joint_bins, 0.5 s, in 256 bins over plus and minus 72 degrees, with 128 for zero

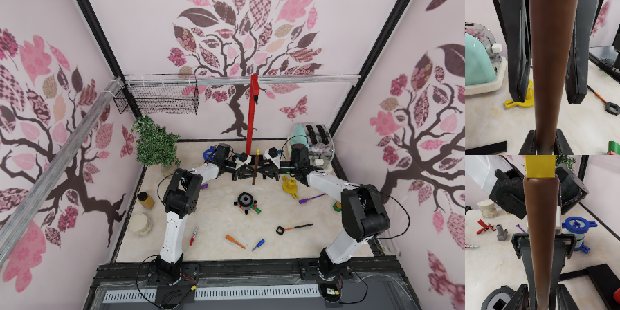R joints 15 98 60 7 -59 -27, 375 -67 208, 24 94 -26, 97 -25 0, 26. L joints -25 126 86 2 76 37, 381 -49 152, -22 -96 -17, -97 23 -1, 14. Camera -127 63 894, 65 -1 -76, -3 -100 -1

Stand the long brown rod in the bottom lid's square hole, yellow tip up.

128 129 128 129 128 129 66 128 128 128 128 127 128 0
